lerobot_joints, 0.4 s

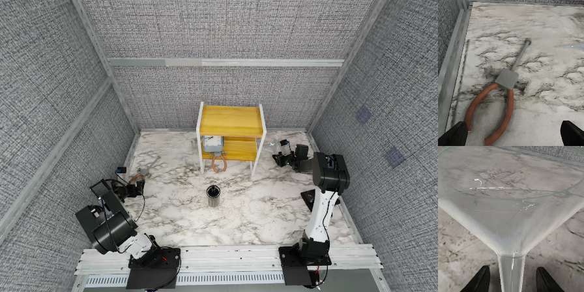R joints -10 127 65 24 -29 -20, 526 -309 19, 75 37 -54, 43 -90 -1, 45. L joints 45 87 31 12 42 28, 316 458 83, 85 -11 -52, -8 -99 9, 91. Camera -135 58 882, 65 -2 -76, -1 -100 1
{"right_j1.pos": -9.7, "right_j2.pos": 127.3, "right_j3.pos": 65.1, "right_j4.pos": 23.6, "right_j5.pos": -29.5, "right_j6.pos": -20.1, "right_grip.pos": 48, "left_j1.pos": 44.8, "left_j2.pos": 87.3, "left_j3.pos": 30.7, "left_j4.pos": 11.6, "left_j5.pos": 42.2, "left_j6.pos": 28.2, "left_grip.pos": 99}

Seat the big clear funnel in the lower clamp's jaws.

{"right_j1.pos": -9.7, "right_j2.pos": 127.3, "right_j3.pos": 65.1, "right_j4.pos": 23.6, "right_j5.pos": -29.5, "right_j6.pos": -20.1, "right_grip.pos": 49, "left_j1.pos": 48.1, "left_j2.pos": 88.5, "left_j3.pos": 27.9, "left_j4.pos": 16.3, "left_j5.pos": 43.5, "left_j6.pos": 33.3, "left_grip.pos": 100}
